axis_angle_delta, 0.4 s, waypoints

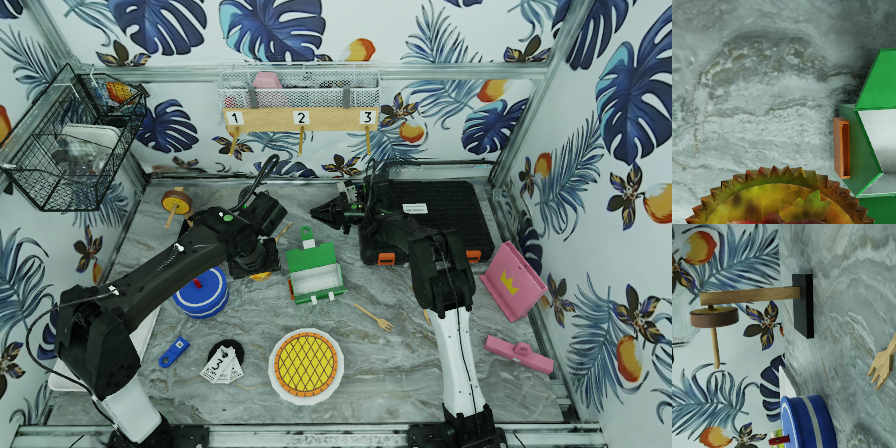R 531 -7 121, 21 95 -23, -5 -22 -97, 12. L 338 115 166, 34 3 -94, 21 -98 5, 54. Camera -127 -58 898, 63 0 -78, -1 -100 0

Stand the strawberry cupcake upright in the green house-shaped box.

right position: 1.0 -0.6 0.0; rotation: 0.44 -0.83 -0.34 0.9; gripper: 1.2
left position: 1.0 -5.0 0.0; rotation: 0.92 0.30 0.24 2.2; gripper: 4.9
